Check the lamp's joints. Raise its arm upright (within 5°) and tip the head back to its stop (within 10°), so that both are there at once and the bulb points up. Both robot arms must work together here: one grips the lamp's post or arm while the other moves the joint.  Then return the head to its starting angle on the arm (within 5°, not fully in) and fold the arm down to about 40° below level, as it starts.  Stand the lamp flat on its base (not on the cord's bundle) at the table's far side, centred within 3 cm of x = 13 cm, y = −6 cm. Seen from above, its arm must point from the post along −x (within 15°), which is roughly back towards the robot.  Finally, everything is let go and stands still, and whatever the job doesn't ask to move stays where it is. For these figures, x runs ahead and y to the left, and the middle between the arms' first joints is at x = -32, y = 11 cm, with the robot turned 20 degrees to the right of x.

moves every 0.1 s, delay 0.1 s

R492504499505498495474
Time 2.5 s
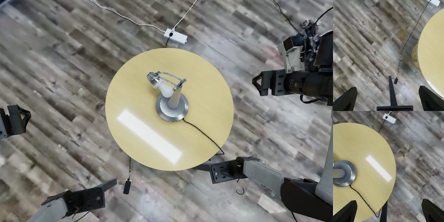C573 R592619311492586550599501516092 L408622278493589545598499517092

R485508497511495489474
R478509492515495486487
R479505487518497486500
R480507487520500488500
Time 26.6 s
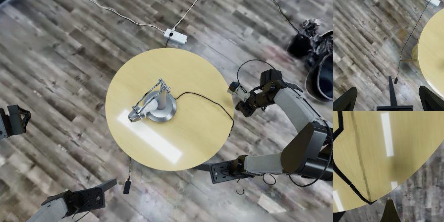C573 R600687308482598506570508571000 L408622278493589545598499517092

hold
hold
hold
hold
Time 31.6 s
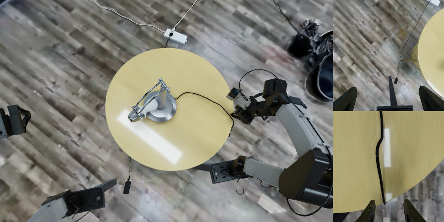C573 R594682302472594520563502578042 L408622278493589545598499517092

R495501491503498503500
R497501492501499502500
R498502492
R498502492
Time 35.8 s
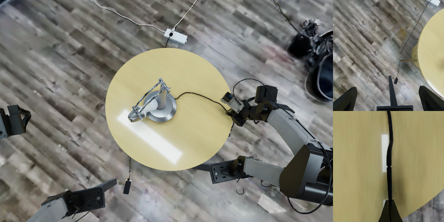C573 R590691304469592524561500579003 L408622278493589545598499517092

R498505500
R498505500
R498505500
R498504500
R498504500
R498504499
R498504499
R498504499
R498504499
R498504499
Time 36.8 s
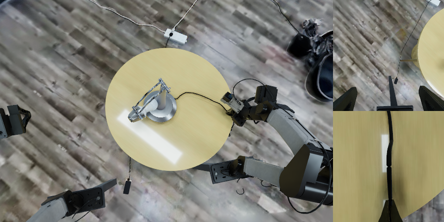C573 R590691304468592524561500579003 L408622278493589545598499517092

R498503499
R499502499
hold
hold
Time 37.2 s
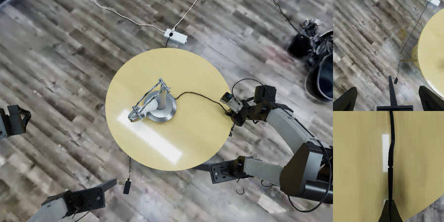C573 R589692304468592523561501579003 L408622278493589545598499517092

hold
hold
hold
hold
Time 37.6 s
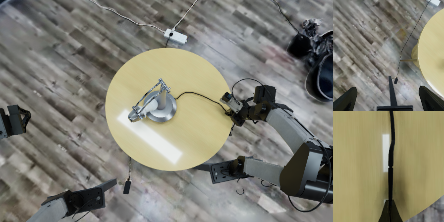C573 R589692304468592523561501579003 L408622278493589545598499517092

hold
hold
hold
hold
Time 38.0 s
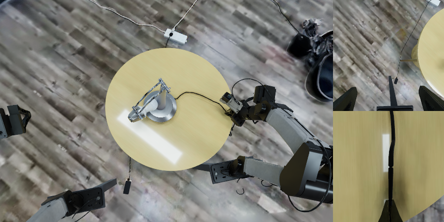C573 R589692304468592523561501579003 L408622278493589545598499517092

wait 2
R502500503500498501498
R503498507501496502498
R506494516502494503498
R509487527505492505498
R512483539507492506498
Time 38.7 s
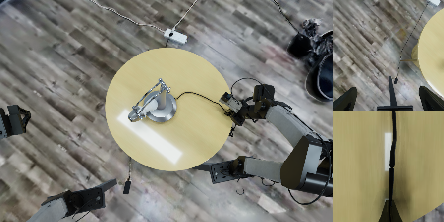C573 R590693305466592518559505581003 L408622278493589545598499517092

R512481546508491506498
R508483537508493505498
R506483539508493505498
R505484542507493506498
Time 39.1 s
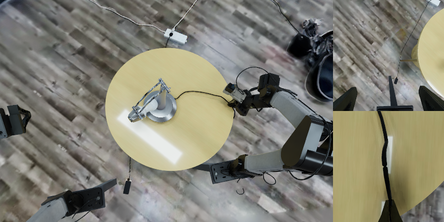C573 R593691315462591518553506585003 L408622278493589545598499517092

R505485539507494506498
R502485540507494506498
R499485542506494506498
R500487539507495505498
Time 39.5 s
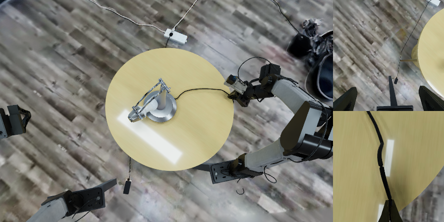C573 R595690327457589518548506587003 L408622278493589545598499517092

R495487539506494506498
R491487542506494506498
R491487539507494505498
R487487539506494506498
